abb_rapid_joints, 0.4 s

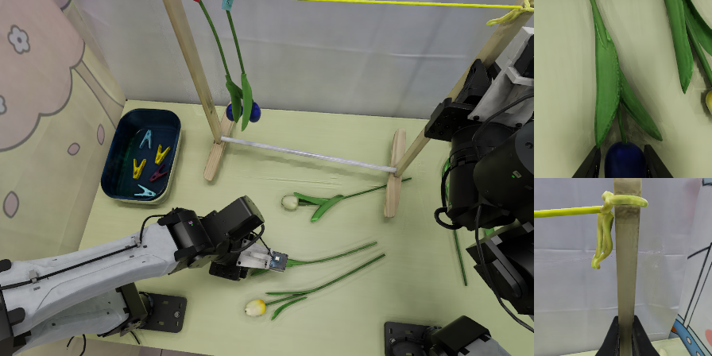R joints 34 61 61 -2 43 -1, 342 -217 401, 99 -16 -2, -16 -99 4, 12. L joints -52 80 39 -36 13 44, 128 86 29, -3 -31 -95, -99 13 -2, 39. Camera 54 5 718, 36 8 -93, 11 -99 -4
T_ROB_R: MoveAbsJ [34.1,61.3,60.9,-1.5,43.3,-1.1], vmax, fine, tool0;
T_ROB_R: g_MoveTo 11.9;
T_ROB_L: MoveAbsJ [-52.1,79.8,39.3,-35.9,12.5,43.9], vmax, fine, tool0;
T_ROB_L: g_MoveTo 39.3;

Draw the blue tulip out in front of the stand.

T_ROB_R: g_MoveTo 0.0;
T_ROB_L: MoveAbsJ [-50.5,74.5,35.1,-39.1,14.3,48.9], vmax, fine, tool0;
T_ROB_L: g_MoveTo 36.0;
